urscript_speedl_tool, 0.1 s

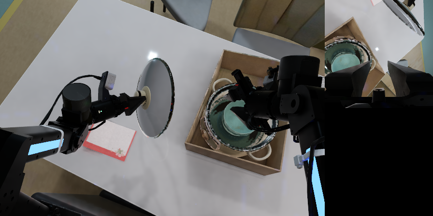R 167 563 221, -39 84 38, -53 -54 65, 36. L -68 660 268, 82 36 43, -51 82 28, 43. Camera 919, 0 94 34, 100 0 0

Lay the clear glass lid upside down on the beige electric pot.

speedl(in_tool([0.034, 0.092, 0.000, -0.22, 0.28, -0.59]), a=5) # right
rq_move(133) # right
speedl(in_tool([0.000, 0.000, 0.000, 0.00, 0.00, 0.00]), a=5) # left
rq_move(255) # left
